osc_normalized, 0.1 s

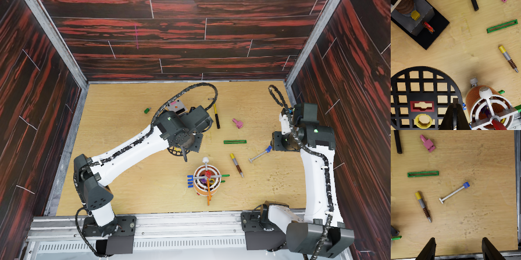R 237 -338 230, 38 -2 -93, -6 -100 0, 51. L 251 -11 222, 33 -15 -93, -31 -95 5, 6. Camera -108 -8 936, 50 -3 -86, -3 -100 1

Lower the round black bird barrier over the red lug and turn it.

[0.000, 0.000, 0.000, 0.000, 0.000, 0.000, -0.11, -0.064, -0.063, 0.015, 0.002, 0.006, -0.056, 1.00]
